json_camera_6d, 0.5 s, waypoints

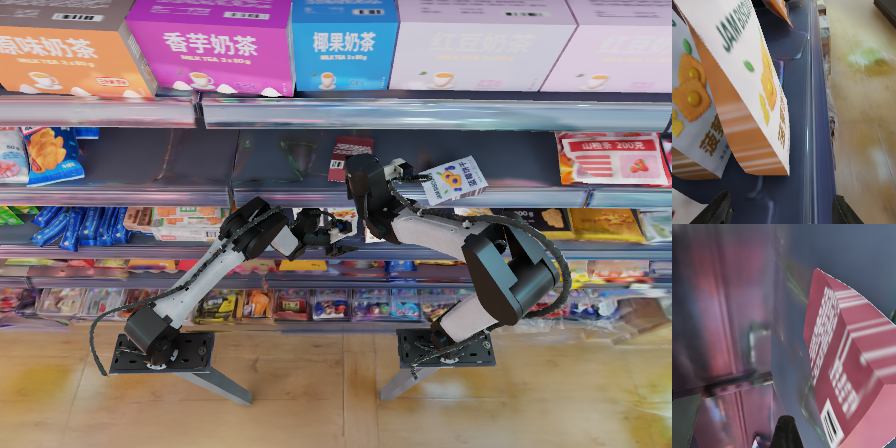R 44 -151 894, -13 -65 75, 3 75 66, 0. L 58 47 1208, 92 7 39, 7 94 -33, 60. Camera 1111, 2 -49 -87
{"right": {"position": [0.044, -0.151, 0.894], "rotation": [0.991, -0.110, 0.076, 0.033, 0.753, 0.658], "gripper": 0.000}, "left": {"position": [0.058, 0.047, 1.208], "rotation": [0.386, -0.333, -0.860, 0.072, 0.941, -0.332], "gripper": 0.060}}

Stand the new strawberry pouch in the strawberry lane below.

{"right": {"position": [0.044, -0.151, 0.894], "rotation": [0.991, -0.109, 0.074, 0.033, 0.752, 0.658], "gripper": 0.000}, "left": {"position": [0.057, 0.035, 1.169], "rotation": [0.357, -0.308, -0.882, 0.080, 0.951, -0.300], "gripper": 0.053}}
